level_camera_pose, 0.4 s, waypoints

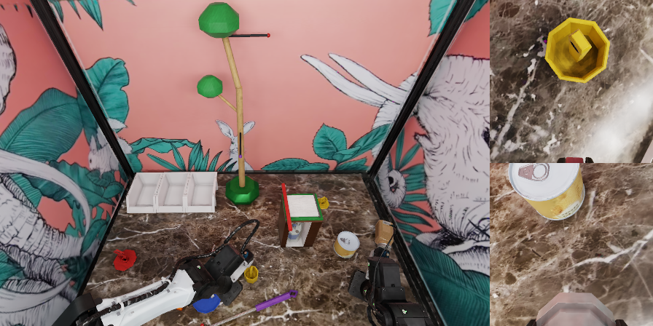R 340 776 264, 13 80 58, 91 13 -39, 45. L -47 812 264, 28 93 25, 68 -1 -73, 10. Camera 882, -1 71 70, 100 1 0
R585694316513580558591513461045 L488703316528593525568499427010

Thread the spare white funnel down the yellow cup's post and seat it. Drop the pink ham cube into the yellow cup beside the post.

R560678333491551586600504508000 L499701323524589539585500447009
